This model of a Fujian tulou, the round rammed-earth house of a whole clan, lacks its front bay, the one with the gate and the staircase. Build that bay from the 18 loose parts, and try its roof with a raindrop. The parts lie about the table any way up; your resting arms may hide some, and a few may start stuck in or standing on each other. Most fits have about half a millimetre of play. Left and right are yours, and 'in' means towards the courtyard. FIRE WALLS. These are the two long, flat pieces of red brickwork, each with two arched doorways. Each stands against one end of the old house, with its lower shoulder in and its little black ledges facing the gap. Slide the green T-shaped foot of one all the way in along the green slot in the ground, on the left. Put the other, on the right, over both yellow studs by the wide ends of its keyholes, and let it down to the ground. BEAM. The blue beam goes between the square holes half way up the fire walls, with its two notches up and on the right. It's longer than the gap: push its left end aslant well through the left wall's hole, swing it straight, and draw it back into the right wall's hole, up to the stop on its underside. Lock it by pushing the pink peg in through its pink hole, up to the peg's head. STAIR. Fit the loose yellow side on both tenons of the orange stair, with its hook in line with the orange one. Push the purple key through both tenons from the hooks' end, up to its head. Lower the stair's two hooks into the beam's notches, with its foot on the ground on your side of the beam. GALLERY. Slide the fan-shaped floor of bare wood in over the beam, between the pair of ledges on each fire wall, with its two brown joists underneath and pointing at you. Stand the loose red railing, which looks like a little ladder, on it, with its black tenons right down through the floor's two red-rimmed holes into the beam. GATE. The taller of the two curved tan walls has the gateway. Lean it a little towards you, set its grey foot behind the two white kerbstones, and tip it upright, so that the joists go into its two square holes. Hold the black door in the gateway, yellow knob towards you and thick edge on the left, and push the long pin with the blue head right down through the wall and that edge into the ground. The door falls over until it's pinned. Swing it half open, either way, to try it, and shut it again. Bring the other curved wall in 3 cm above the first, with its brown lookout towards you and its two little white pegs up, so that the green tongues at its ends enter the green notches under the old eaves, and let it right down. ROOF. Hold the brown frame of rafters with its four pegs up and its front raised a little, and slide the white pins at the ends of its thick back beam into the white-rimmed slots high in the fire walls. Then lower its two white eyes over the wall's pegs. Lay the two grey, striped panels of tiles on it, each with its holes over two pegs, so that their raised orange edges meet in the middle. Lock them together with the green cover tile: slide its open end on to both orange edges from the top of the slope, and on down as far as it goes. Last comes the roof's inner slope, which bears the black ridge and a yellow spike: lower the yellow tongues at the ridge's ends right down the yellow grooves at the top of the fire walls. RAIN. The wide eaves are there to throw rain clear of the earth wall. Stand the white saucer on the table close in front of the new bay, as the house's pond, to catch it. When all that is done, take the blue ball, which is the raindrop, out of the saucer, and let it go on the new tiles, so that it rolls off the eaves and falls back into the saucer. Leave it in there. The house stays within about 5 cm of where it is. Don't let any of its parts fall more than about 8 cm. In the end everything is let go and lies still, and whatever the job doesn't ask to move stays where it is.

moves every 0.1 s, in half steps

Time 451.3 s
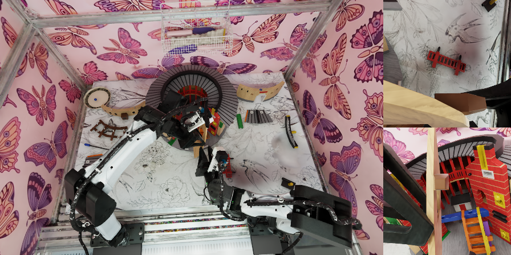C563 R509672317479509597593532517030 L507665320569572495529466411024

R477492515502494501500
R478492513502494501500
R478492513504494501500
R479494511502494501500
R479494509502494501500
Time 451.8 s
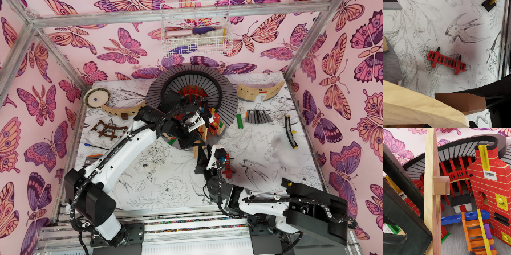C563 R508673319479509597593532517030 L507666320569572495529466411024

R481490506503494503500
R483490504501494503500
R483492504
R483492504
R486494503
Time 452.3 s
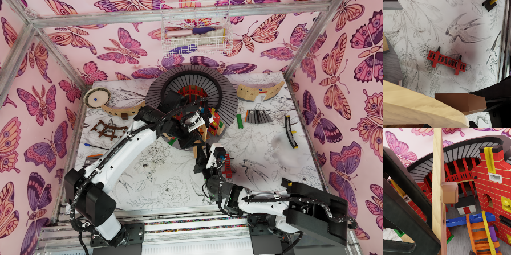C563 R507671319477508597592533519030 L507666320569572495529466411024

R491498501501498498470
R496502500501498498470
R497502501501500498488
hold
hold
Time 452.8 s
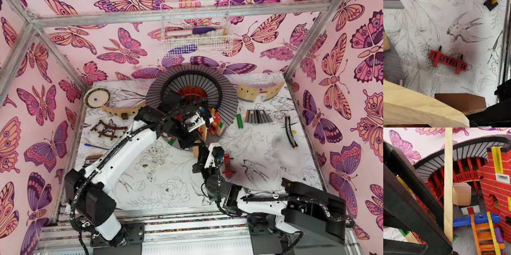C563 R505671319475508597592533521005 L507666320569573495530466411024

L501498496
L501498496
L501498498
hold
L501498498
hold
hold
L501498498
L501498496
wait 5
L501498498499500497514
L501498498499500497510
L501498498498500499508
L499504504
